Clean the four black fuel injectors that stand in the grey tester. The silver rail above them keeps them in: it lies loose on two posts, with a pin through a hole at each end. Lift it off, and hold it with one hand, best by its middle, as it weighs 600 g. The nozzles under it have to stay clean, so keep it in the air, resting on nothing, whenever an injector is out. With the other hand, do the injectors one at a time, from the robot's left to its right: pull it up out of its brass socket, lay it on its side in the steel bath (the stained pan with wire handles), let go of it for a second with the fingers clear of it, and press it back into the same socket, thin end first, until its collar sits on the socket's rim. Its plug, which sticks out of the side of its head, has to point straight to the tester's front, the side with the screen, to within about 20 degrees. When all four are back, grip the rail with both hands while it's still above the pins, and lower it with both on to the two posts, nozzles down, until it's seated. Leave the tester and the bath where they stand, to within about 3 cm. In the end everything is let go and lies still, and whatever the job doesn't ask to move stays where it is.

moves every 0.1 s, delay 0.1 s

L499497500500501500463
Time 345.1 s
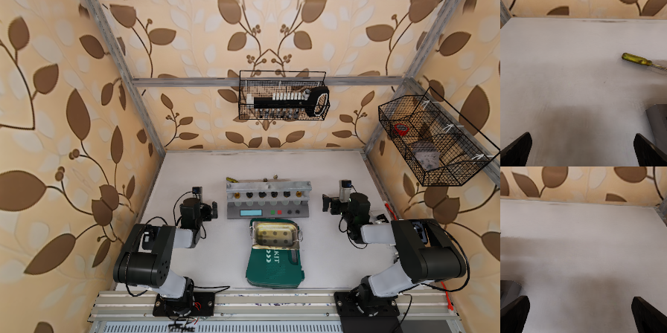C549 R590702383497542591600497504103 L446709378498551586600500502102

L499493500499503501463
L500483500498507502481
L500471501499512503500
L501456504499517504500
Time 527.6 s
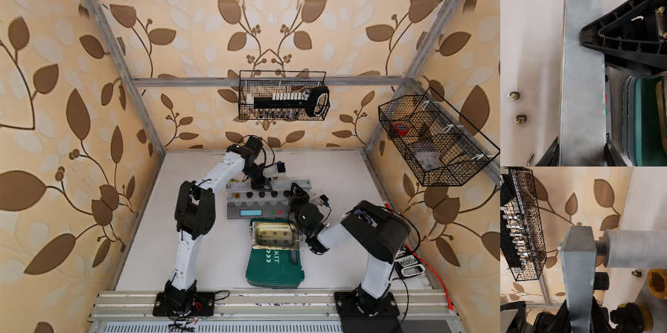C549 R543683383490501600503600500017 L521687382558582501501500400037

R501509497 L501507497497499502490
R501508497 L501507497497500502490
R502508497 L500507497497500501490
R502507498 L500506498
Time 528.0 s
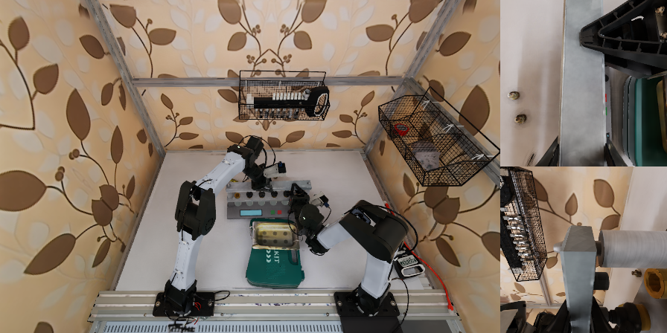C549 R543684383490500600501600500017 L521688382557582501501501400037

R501506499 L499505498
R500505499 L499505499
R500504500 L499504499
R500503500 L500503498
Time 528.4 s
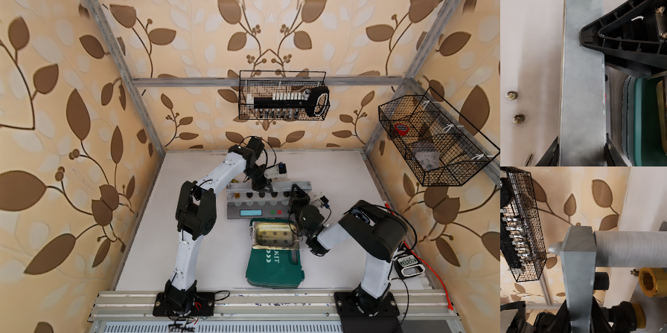C549 R543685383490500600501600500017 L521688382556583501501500400037

R500503500 L500503498
R500503500 L501503498
R500503500 L501503498
R500502500 L501503498
R499503499 L501502498
R499502499 L501503498
R500502500 L501502498
R501502500 L501502498
R500502500 L501502498
R499502499 L500502498
R500502500 L500502498
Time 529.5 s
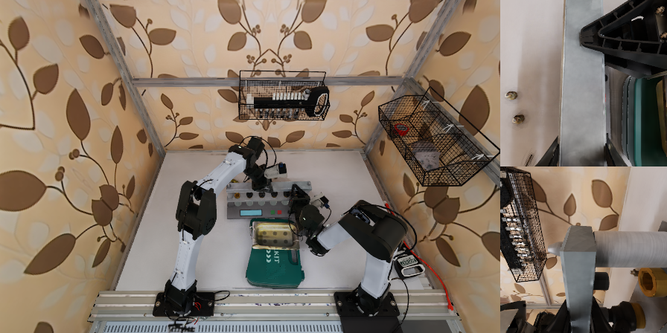C549 R543685383490500600500600500017 L521688382556583501501500400037

R500502500 L500502498
R500502500499499499519 L501501498499500500524
R499501500499499499519 L501500498499500499524
R500500500499500500513 L500501499499500500521
R500494501 L496501505504499503500
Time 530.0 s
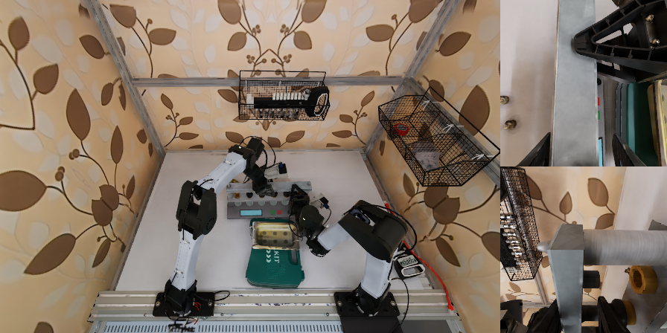C549 R543687382489503599503600497035 L523688379560580494499494400060

R500492496 L494498508506498505500
R501492491 L493493509506498506500
R502490481 L490482510506498506500
R503488473 L486472511506497506500
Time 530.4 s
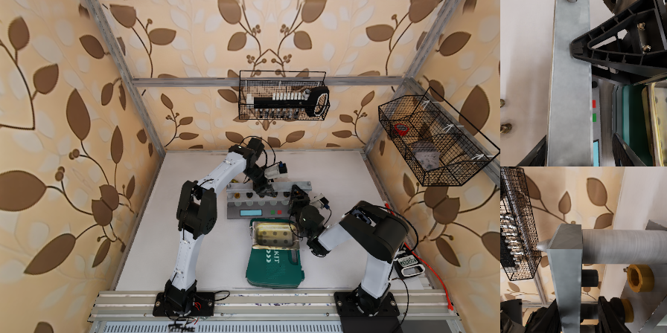C549 R543687380488504599503600496035 L523686379561579494499493400060

R503484473502501502500 L481471509506497506500
R505481479503502502500 L476477507505497507500
R506482485502503502500 L475484506504498507500
R505486487501503501500 L477487505504499507500
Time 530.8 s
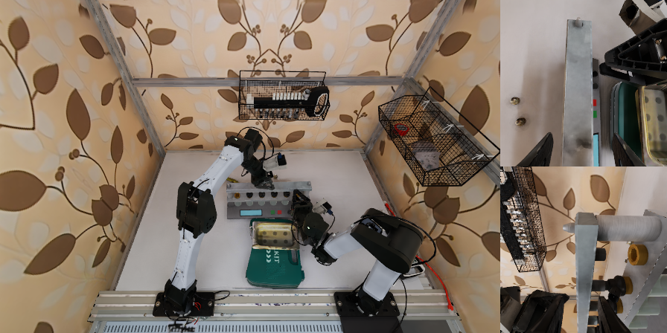C549 R543682373487502599502600498035 L520676380561579496501494400060

R504490489 L481489506505499507500
R504490487 L481489505505499507500
R505489486 L479488505505499507500
R504490489 L481491506505500507500
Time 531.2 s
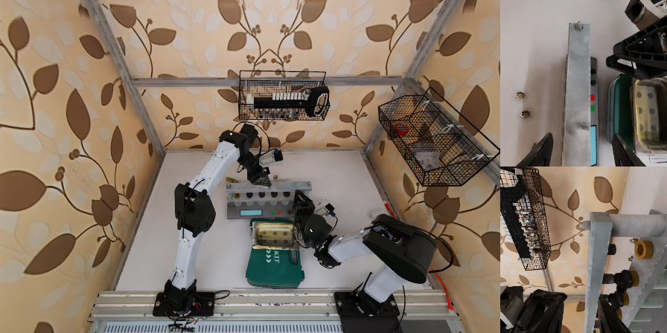C549 R544679369487502599502600498035 L517671380561579496502494400060

R504493494 L484496507505500506500
R503499498 L488503506504500507500
R503500498 L490507505504500507500
R502499498 L491505507505499507500
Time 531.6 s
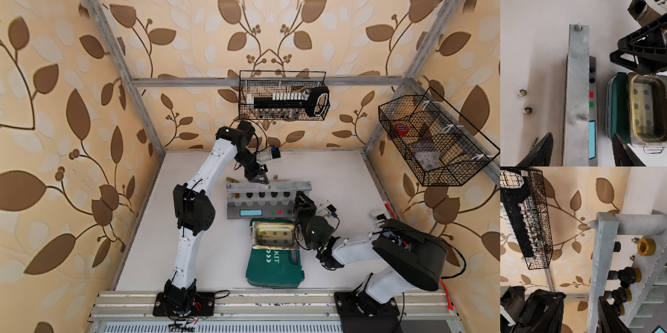C549 R544678368488503599502600498035 L516669380561579495501493400060

R502498498 L491503508506499506500
R502498499 L491503508506499506500
R502498499 L492503507506499506500
R501497500 L493502506505499505500
